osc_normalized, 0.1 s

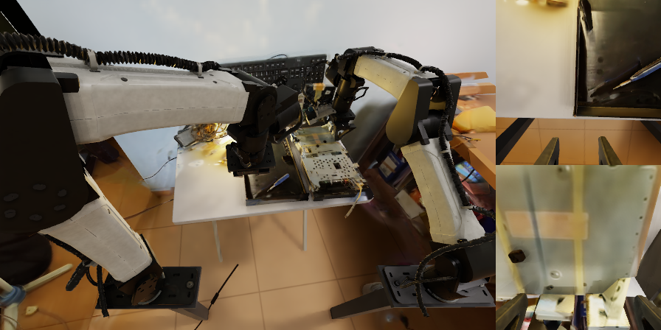R 488 -212 55, -1 0 -100, 99 11 -1, 93. L 230 92 130, 23 5 -97, 12 -99 -2, 33. Camera -90 91 529, 65 1 -76, 0 -100 -1

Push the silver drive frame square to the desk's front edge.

[-0.003, -0.001, 0.039, -0.001, -0.009, 0.001, -1.00, 0.000, 0.000, 0.000, 0.000, 0.000, 0.000, 0.30]
